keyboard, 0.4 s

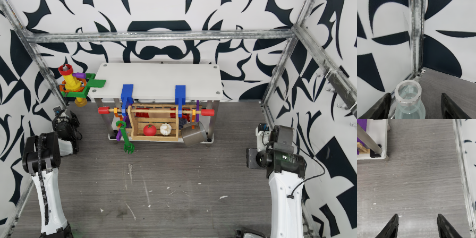R 271 672 376, 2 83 56, 100 1 -6, 53. L -596 830 708, -49 7 87, 87 1 49, 67. Camera 889, 0 77 63, 100 1 0

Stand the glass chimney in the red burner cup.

L> d1 x1
